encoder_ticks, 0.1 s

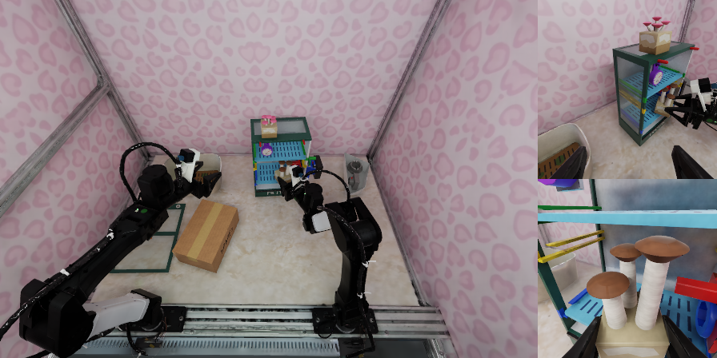R joints 15 113 46 65 -14 0, 484 -128 144, 87 50 -4, 50 -87 -1, 54. L joints -18 67 52 5 17 4, 370 133 309, 81 -56 -18, -57 -82 -1, 77. Camera -145 -62 880, 64 0 -77, 1 -100 0
2220,3332,2574,2785,1887,2046,54,1846,2812,2640,2108,2242,2088,77

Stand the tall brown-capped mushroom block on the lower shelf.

2228,3344,2593,2768,1923,2052,13,1846,2812,2640,2108,2242,2088,78
